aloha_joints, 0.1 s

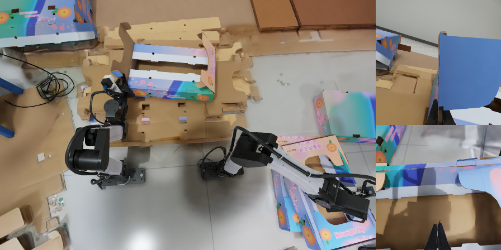R joints -122 87 72 -37 -24 -27, -155 -604 207, 5 -70 -72, -100 -6 0, 0. L joints -7 86 21 73 -1 -17, 398 186 228, 99 -10 14, -14 -94 30, 3. Camera -151 -29 1017, 36 -6 -93, -8 -100 3
[-0.117, 1.503, 0.364, 1.271, -0.013, -0.304, 0.03, -2.137, 1.524, 1.258, -0.649, -0.420, -0.477, 0.00]

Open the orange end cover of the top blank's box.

[-0.117, 1.503, 0.364, 1.271, -0.013, -0.304, 0.00, -2.042, 1.415, 1.173, -0.626, -0.371, -0.400, 0.00]
